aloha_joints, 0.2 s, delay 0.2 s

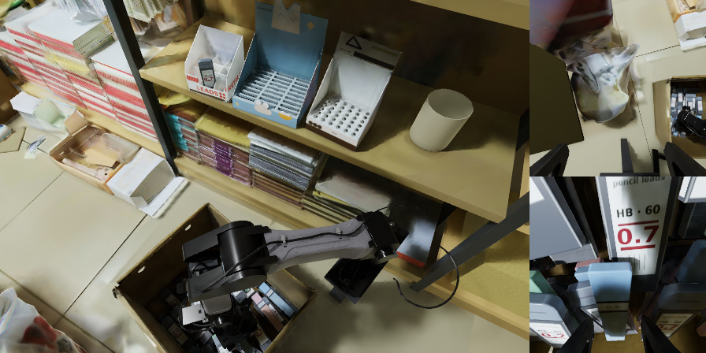R joints 59 164 76 -7 -16 67, 119 -21 53, -29 6 -95, -17 -98 -1, 45. L joints 13 78 100 -85 7 11, 276 361 644, 45 0 -89, 0 -100 0, 92. Camera -9 24 1023, 39 -40 -83, -72 -69 0
[0.219, 1.356, 1.738, -1.488, 0.116, 0.197, 1.00, 1.023, 2.857, 1.321, -0.128, -0.281, 1.169, 0.49]

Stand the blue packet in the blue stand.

[0.219, 1.356, 1.738, -1.488, 0.116, 0.197, 1.00, 1.013, 2.880, 1.335, -0.117, -0.289, 1.146, 0.50]
